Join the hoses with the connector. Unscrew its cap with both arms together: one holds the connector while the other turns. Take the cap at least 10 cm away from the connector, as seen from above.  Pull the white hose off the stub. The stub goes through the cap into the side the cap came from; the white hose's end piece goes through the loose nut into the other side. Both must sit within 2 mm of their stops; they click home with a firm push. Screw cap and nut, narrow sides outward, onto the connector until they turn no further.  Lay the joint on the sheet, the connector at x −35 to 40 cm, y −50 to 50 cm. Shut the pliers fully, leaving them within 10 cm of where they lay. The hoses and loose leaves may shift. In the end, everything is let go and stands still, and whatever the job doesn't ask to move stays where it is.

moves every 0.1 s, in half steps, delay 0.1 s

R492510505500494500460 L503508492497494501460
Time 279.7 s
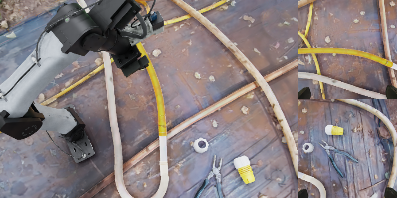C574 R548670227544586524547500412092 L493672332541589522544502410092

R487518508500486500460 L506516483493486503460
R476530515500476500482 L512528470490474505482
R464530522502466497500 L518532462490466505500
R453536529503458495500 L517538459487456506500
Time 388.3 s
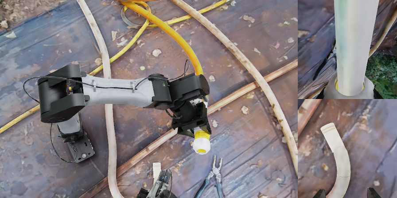C574 R505731242516590540593499464051 L541719285556567451581443515046

R495542516497506505500 L492510509500496507490
R500538512497510505500 L492512509500496507490
R506532516501508503500 L490512508500496507490
R503534514501506503500 L490512508500496507490
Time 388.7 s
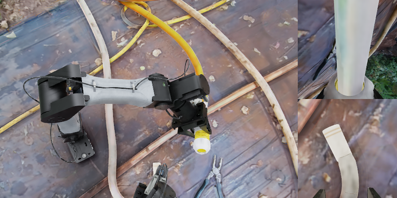C574 R504739246515591540594500465051 L542718285556567451581443515046

R502526508499506504500 L490512508500496507490
R502522508501506503500 L490512508500496507490
R503518509 L490512508500496507490
R505518508 L490512508500496507490
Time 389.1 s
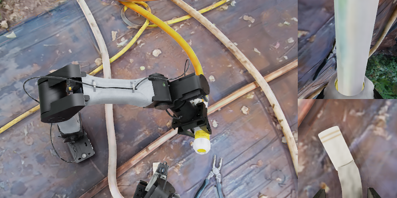C574 R504743248515591539593500464051 L542718285556567451581443515046

R505516508 L490512508500496507490
R505516508 L490512508500496507490
R505516508 L490512508500496507490
R504512505 L490512508500496507490
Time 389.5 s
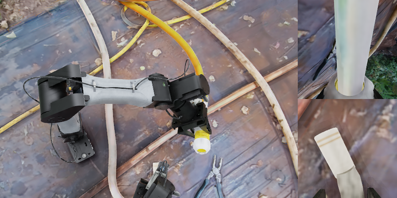C574 R505746249515591539593500464051 L542718285556567451581443515046

R502508504 L490512508500496507490
R502504501 L490512508500496507490
R504500505 L490512508500496507490
R503500502 L490512508500496507490
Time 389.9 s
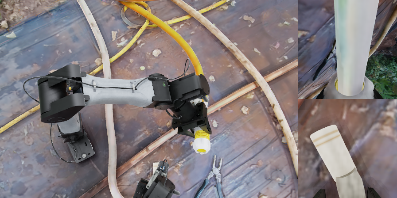C574 R505748249514591538593501464051 L542718285556567451581443515046

R503500502 L490512508500496507490
L490512508500496507490
L490512508500496507490
L490512508500496507490
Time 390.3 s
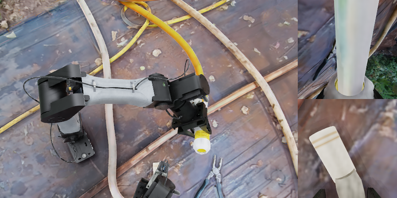C574 R505748249514591538593501463051 L542718285556567451581443515046

L490512508500496507490
L490512508500496507490
R502500501500500500460 L490512508500496507490
R502500501500500500460 L490512508500496507490
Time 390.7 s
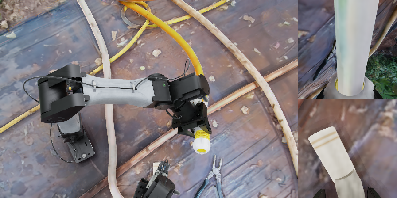C574 R505748249515591538593501462040 L542718285556567451581443515046

R500500500500500500471 L490512508500496507490
R500500500500500500476 L490512508500496507490
R500500500500500500476 L490512508500496507490
R500500500500500500476 L490512508498496506490
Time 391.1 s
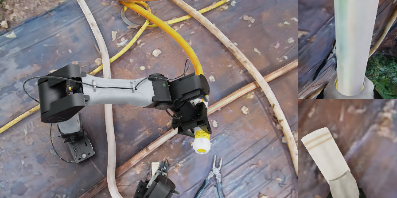C574 R505748249515591538592501462025 L542718285556567451581443515046

L490512508498496506490
L490512508500496507490
L490512508500496507490
L490512508498496506490
R501486498 L486510507503496507490
R502474494 L481510504507498504490
R506452494502502504490 L478510505509500504490
R514434500508506505490 L472510503512502503490
R519428503512510510490 L466510502515502503490
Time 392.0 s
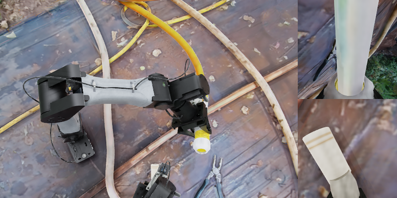C574 R504745247512592537591504459025 L542718285556567452580442513046

R518426505515512517490 L461512498517504504490
R518424509519516522490 L456516495520504506490
R516422515524518525490 L454516494521506504490
R515424517526520529490 L451516494524506504490
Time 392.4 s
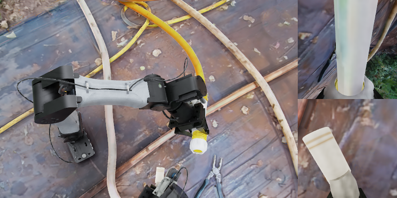C574 R506737244505592538584516449025 L539717285557569455579440507046

R514422519528522530490 L451516494525508502490
R516418520531522530490 L453516496525508502490
R516418523530522527490 L454516497525508502490
R515430524527516517490 L462516497519506503490
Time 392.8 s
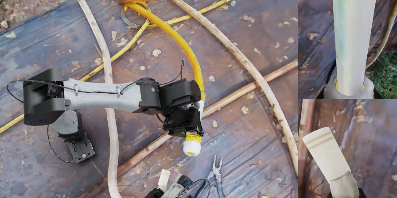C574 R507730242494590543571534439025 L535717284556572460578438498046

R516434527527514513490 L462516497519506503490
R516436527525514514490 L463516495517506504490
R518434528524514511490 L461516494517506504490
R518440528523512508490 L467516495514504504490
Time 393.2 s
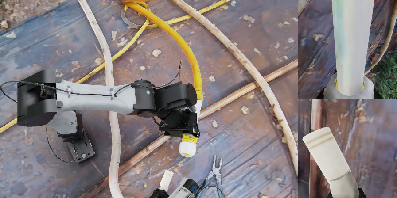C574 R507726243488587547564543436025 L532717283557574463577437491046

R516444530523510505490 L472516496511504505490
R516444530520510506490 L474516495508502505490
R517442533520510506490 L474516495507502504490
R516440534521510504490 L474514495506502506490
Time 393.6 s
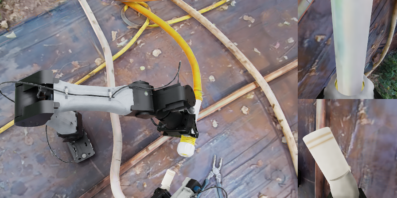C574 R508723243487587548561545435025 L531717283557575465577437489046

R514444533521510504490 L476514496506502506490
R511450531521510504490 L482512498
R509454530521508504490 L488510500
R508454529521508504490 L493506500
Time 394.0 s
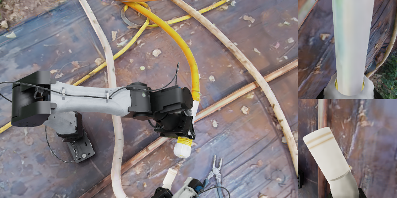C574 R509722244487586549560546434025 L529718283555576466577438486046

R508454529521506504490 L496504502
R508454529521506504490
R504462527518506505490
R499474521516504505490
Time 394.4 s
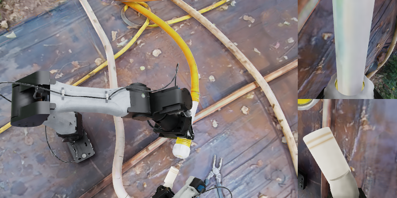C574 R510719245488585551559548435025 L528718283555577466578439486046

R497482515513504506490
R497486512509502504490
R496490509508500503490
R496494507
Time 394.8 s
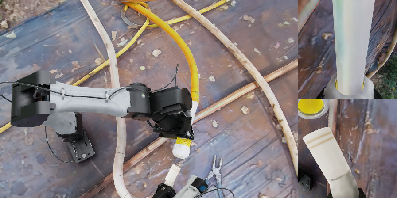C574 R510717247488583555557551435025 L528719283554577466578439486046

R498496503
R499498502
hold
hold
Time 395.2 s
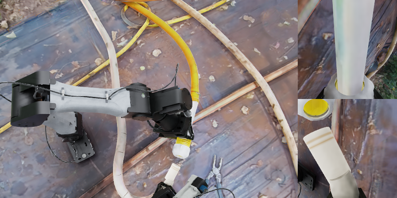C574 R510716247487581557556553436025 L528719283554577466578439486046

hold
hold
hold
R502502501
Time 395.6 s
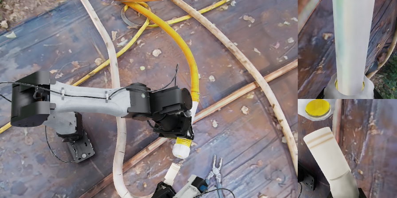C574 R510716248487581557556554437025 L528719283554577466578439486046

R504502505
R506504509
R510506514497496498490
R511508517
R512510518
R511510517496498499490
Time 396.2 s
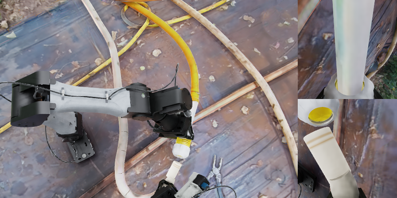C574 R511716249487581557557553438025 L528719283554577466578439486046

R511510517
R509508515
R509510515
R509510515494498501490
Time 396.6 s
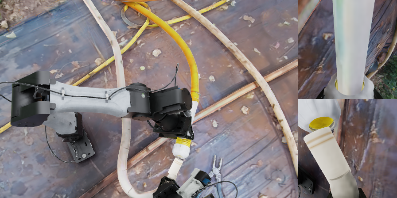C574 R513717251487581557558553439025 L528719283554577466578439486046

R508510513
R506508509
R505506508
R503506507
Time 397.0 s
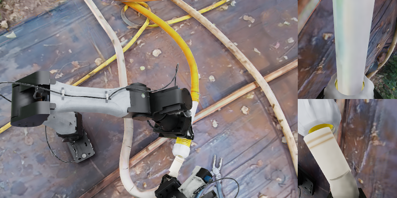C574 R514717253486581557558553439025 L528719283554577466578439486046

R504506505
R502508504
R502508504
R502506501
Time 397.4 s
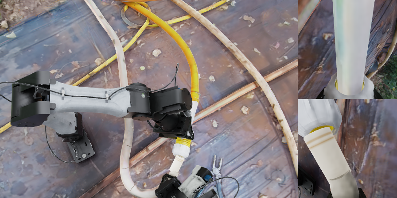C574 R514717253486581556559553439025 L528719283554577466578439486046

R502504501
hold
hold
hold
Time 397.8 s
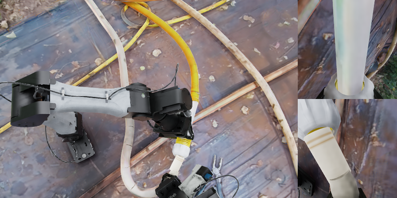C574 R514718253486582555558552438025 L528719283554577466578439486046

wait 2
R500504500
R499504502
R497506501
R496508502
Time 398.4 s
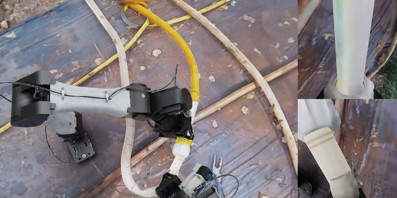C574 R514718254486582555559552438025 L528719283554577466578439486046

R493512503
R492514502
R488518500
R487520498
